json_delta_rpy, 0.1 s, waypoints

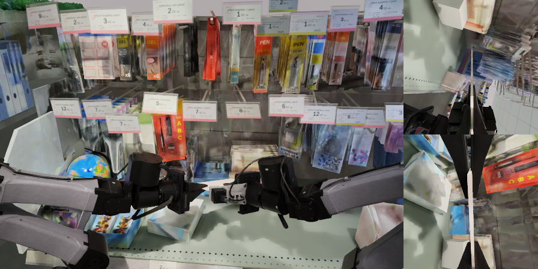R 205 -11 211, 69 67 -26, 35 0 94, 2. L 178 57 220, 62 -75 -21, 33 1 94, 2. Camera -484 -8 642, 92 9 -38, 10 -99 0

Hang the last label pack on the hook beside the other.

{"right": {"rotation": {"roll": -0.3, "pitch": -0.2, "yaw": 0.2}, "grip": 0.00}, "left": {"position": {"x": 0.6, "y": 0.2, "z": 0.6}, "rotation": {"roll": 0.5, "pitch": 0.3, "yaw": 0.6}, "grip": 0.00}}
